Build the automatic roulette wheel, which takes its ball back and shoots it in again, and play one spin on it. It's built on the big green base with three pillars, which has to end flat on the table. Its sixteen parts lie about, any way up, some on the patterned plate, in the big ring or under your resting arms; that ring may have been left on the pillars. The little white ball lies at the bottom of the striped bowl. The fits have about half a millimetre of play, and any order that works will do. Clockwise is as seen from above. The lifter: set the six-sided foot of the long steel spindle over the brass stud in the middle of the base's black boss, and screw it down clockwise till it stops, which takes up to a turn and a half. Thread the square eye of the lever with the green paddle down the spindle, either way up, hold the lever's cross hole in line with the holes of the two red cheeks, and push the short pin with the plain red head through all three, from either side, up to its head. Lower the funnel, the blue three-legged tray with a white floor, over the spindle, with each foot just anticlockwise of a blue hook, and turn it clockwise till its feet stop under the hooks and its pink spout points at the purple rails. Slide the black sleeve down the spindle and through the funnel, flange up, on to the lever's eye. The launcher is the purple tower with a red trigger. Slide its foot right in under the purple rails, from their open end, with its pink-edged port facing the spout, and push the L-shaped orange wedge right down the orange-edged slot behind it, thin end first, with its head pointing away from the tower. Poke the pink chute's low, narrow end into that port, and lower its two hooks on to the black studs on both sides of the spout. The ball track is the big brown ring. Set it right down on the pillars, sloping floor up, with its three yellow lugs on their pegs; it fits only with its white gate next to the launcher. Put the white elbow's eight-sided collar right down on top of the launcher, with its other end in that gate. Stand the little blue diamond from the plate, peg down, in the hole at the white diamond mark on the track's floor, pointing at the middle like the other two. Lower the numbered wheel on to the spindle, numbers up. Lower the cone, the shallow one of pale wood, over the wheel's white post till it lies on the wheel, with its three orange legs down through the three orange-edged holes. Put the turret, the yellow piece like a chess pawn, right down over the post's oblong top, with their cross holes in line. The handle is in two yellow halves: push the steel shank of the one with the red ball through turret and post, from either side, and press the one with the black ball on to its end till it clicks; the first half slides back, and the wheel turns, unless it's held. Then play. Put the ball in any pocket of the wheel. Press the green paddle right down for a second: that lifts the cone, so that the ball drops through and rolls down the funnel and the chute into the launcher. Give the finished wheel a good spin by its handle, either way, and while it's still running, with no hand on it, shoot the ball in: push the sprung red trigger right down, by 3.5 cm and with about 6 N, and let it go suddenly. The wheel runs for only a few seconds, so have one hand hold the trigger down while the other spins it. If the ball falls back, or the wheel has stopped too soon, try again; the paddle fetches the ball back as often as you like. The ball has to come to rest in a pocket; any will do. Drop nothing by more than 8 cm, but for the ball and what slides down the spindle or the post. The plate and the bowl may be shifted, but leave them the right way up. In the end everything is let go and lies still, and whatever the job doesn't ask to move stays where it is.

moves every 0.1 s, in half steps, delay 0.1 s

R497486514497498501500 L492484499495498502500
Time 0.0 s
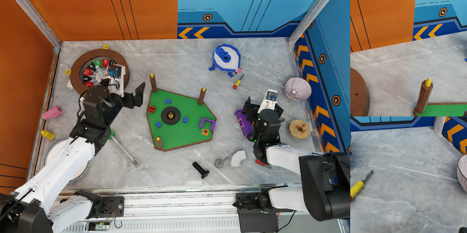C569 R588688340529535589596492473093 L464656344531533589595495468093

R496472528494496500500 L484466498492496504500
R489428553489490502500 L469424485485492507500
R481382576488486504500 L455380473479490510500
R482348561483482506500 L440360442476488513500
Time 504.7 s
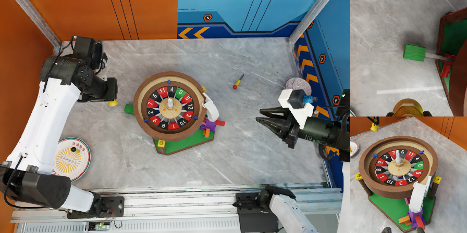C569 R555627300423545546552502585020 L450656329511596525599490495024

L630418483540598472490
L635428492543598471490
L638438501547598470490
L643442516553598466490
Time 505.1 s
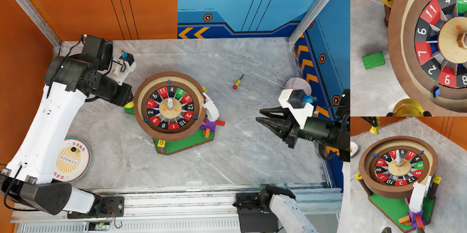C569 R555627300423545546552502585020 L466650324531592522585483450024

L647448524558598464490
L648454526559598462490
L637462522556588463490
L622464517554578462490
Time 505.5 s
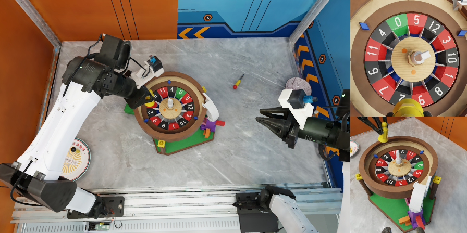C569 R555627300423545546552502585020 L484649325551584517552486416024

L591472514544556467490
L566484511536538473490
L547494511525524477490
L539490510520516480490
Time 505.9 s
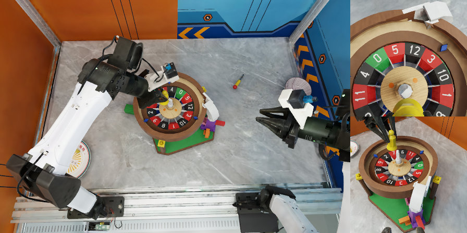C569 R555627300423545546552502585020 L494650325562578514528495404024

L531484507517512483490
L525484503513508488490
L521484501510506489490
L519484501510506489490
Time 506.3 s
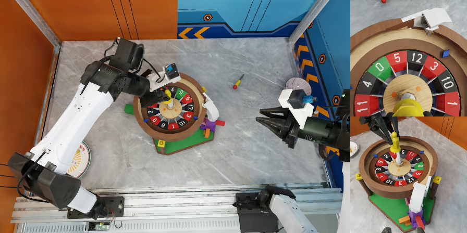C569 R555627300423545546552502585020 L496651326565575514525497403024

L519484501510506489490
L519484501510506489490
L515484499510504491490
L513484498506504494490
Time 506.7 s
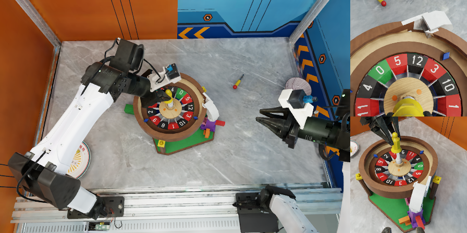C569 R555627300423545546552502585020 L497651327566573515524498403024

L509484499506502496490
L506484500504502495490
L503484503504500495490
L501484503
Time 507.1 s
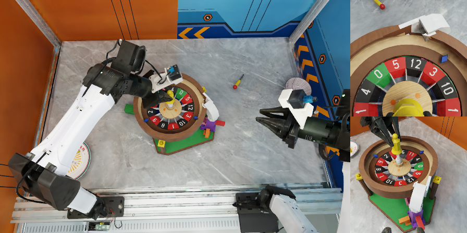C569 R555627300423545546552502585020 L498651326567573515522499403024

L502486501
L500488500
L500490500
L500494500
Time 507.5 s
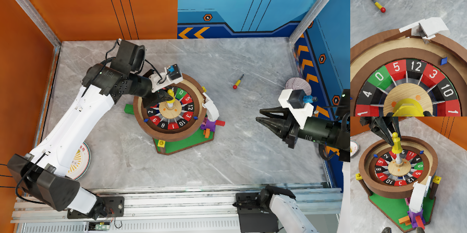C569 R555627300423545546552502585020 L498650326568571515522500402024

hold
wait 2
L499502504499502502507
L498506506497504501500
L498506506
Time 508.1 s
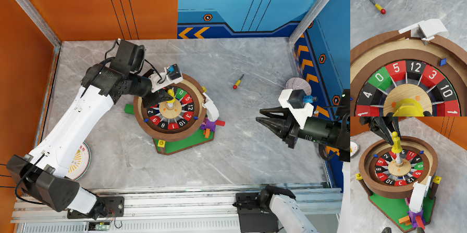C569 R555627300423545546552502585020 L499649326569571515522500402024

L496508505
L496516505495500502500
L494520506494500504500
L494526506494500504500
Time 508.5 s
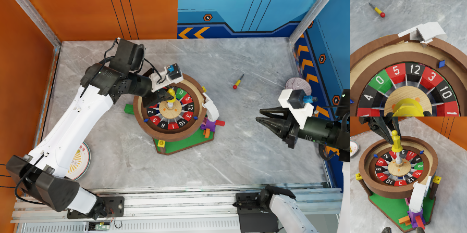C569 R555627300423545546552502585020 L499648326570570515520501402024

L494530506494500504500
L494534506494500504500
L494536506494500504500
L494534506494498504500
L495528507495498502500
L495524507
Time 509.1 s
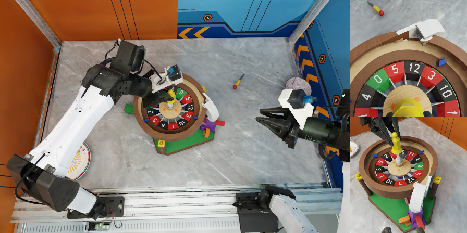C569 R555627300423545546552502585020 L499650326569571515520501402024

L495522507
L494520506
L494520506
L496516505
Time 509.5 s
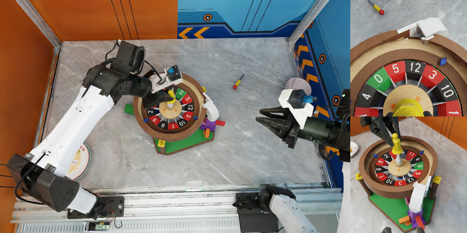C569 R555627300423545546552502585020 L498650326569571515520501402024

L499514502
L502512501
L502508501
L502504501
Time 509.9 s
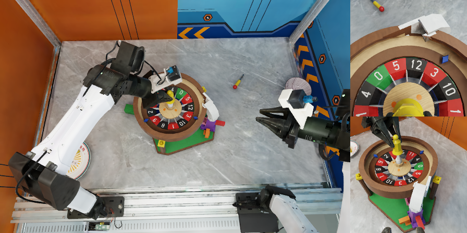C569 R555627300423545546552502585020 L498652327569571514521499402024

hold
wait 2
L500506500
L500514500
L500522500498498499500
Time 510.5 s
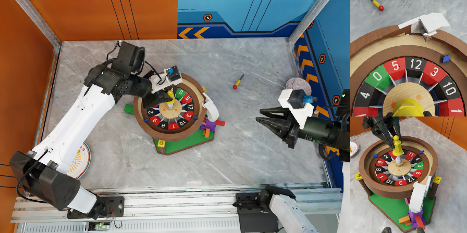C569 R555627300423545546552502585020 L498653327569571514521499402024

L500520500
L499514502
L499510502
L499510502
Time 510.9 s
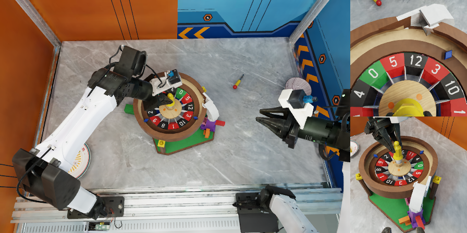C569 R555627300423545546552502585020 L498658327568572513521498402024

L499506502
L499504502
L498506499
L498506499
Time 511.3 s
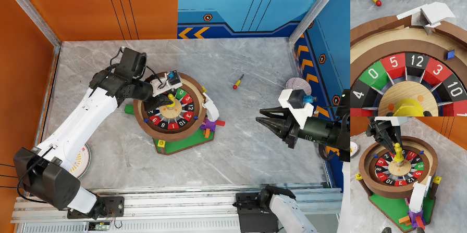C569 R555627300423545546552502585020 L498659327569571513520498402024

L496506499
L496506499
L496506499
L498506499
L498506499
L496506499
L496506499
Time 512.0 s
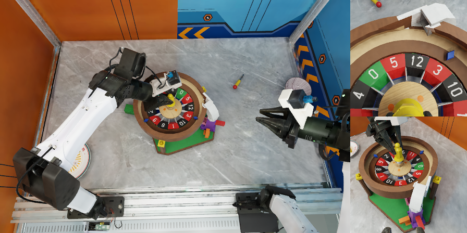C569 R555627300423545546552502585020 L498659327570570513520498402024

L498502499499498502514
L500500500500500500513
L500498500500500500507
hold
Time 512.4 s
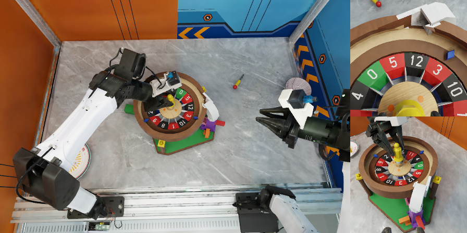C569 R555627300423545546552502585020 L498659327570570513520498402037

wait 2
L494492500
L486486497
L466470494499498502500
L450454490
L427446490495484507500
L413442487494472511500
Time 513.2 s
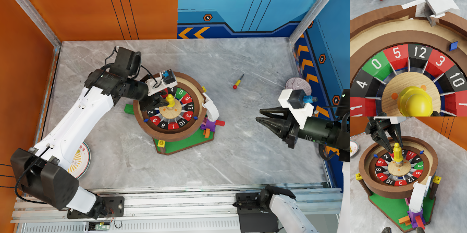C569 R555627300423545546552502585020 L493659328568572513523496403036

L392452486489450519500
L379466488485434529500
L366480487481422534500
L359494483479414535500
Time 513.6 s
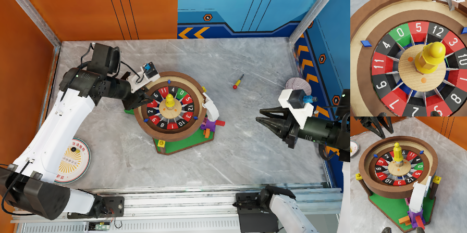C569 R555627300423545546552502585020 L479653328559577524544494411036

L353500476479410535500
L350504467479408535500
L349500460483408534500
L349496453486406533500
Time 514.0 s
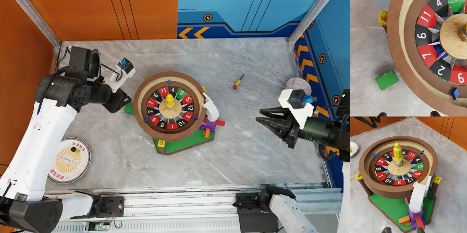C569 R555627300423545546552502585020 L459652326534587536577496437036

L350492445490406533500
L350488439492406533500
L353484429497406533500
L355480424498406533500
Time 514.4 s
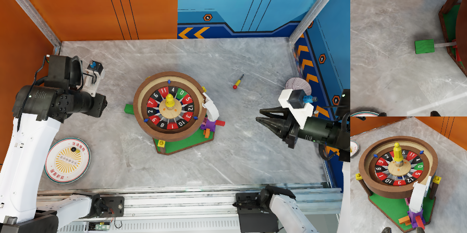C569 R555627300423545546552502585020 L439651320505591542597506475036

L361476415500408534500
L363472409504408536500
L368470401506408536500
L371466393508408537500
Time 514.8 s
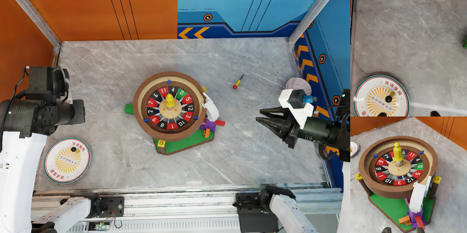C569 R555627300423545546552502585020 L421647310477589539597517518036

L386476397512410538500
L400486402513410539500
L440528431514420537500
L470560459516428533500
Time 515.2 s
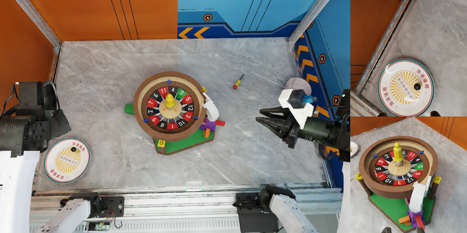C569 R555627300423545546552502585020 L407646298451582529579526556036

L511594483519444530500
L530606500526452529500
L537612497536460530500
L538612490546464532500
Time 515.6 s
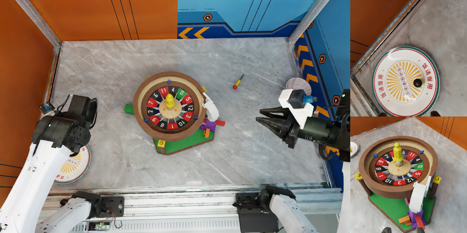C569 R555627300423545546552502585020 L413666294439577519562532572036

L525604471559472532500
L517596464569478534500
L495574466573480527500
L480554478575482521500
